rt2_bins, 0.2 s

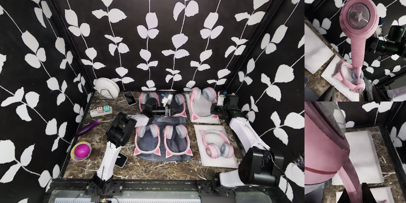R 423 -355 208, 76 -8 -65, -13 -99 -3, 14. L 403 -118 189, 2 -100 0, -60 -1 80, 59. Camera -109 58 897, 64 -1 -77, 0 -100 2

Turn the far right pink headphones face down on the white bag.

0 128 128 128 128 128 128 255 131 124 128 124 131 130 86
